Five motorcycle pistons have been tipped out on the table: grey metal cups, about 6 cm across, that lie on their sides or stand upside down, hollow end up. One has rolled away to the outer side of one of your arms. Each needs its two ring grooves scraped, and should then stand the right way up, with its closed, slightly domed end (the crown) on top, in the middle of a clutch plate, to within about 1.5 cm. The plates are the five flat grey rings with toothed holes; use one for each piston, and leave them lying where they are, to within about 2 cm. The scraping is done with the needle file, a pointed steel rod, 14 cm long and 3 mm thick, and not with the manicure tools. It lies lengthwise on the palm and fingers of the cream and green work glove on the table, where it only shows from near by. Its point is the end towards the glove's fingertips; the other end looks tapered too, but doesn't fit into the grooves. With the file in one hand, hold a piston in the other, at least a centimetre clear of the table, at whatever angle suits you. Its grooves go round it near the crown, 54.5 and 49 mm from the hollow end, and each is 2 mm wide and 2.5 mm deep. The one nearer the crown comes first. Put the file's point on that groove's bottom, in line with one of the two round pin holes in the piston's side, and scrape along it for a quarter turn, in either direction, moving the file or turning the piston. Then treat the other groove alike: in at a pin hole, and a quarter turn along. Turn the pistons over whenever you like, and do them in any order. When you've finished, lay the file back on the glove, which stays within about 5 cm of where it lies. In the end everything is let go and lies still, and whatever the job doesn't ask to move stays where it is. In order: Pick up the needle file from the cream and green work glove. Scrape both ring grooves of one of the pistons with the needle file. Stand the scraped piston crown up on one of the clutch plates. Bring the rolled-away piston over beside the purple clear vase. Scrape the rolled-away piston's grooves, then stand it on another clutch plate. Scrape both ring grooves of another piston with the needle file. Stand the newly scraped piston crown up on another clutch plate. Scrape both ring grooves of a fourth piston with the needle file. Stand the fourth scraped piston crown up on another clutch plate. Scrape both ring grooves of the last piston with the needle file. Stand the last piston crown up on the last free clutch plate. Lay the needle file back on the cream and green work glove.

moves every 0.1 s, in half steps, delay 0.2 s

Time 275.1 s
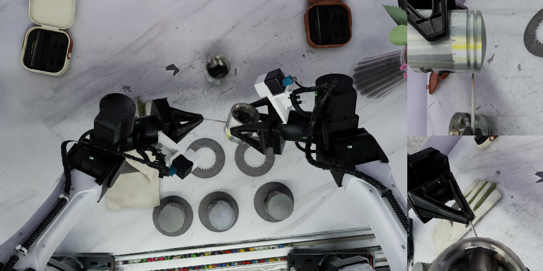C587 R515677269409540513537561570059 L497684271589539525482578440002

L502494502
L502494502
L502494502
L502494502
L502494502
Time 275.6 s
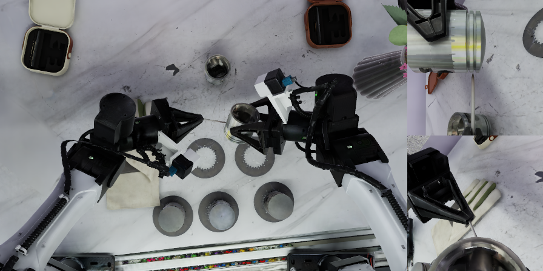C587 R515677269409540513537561570059 L497683271589539524482578440002

L502494502
L502494502
L502494502
L502494502
L502496500
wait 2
L502498500485494493499
L502498498469488490499
L502498498473490490499
L500500498480492494499
L500500500498498500499
L500500500512504503499
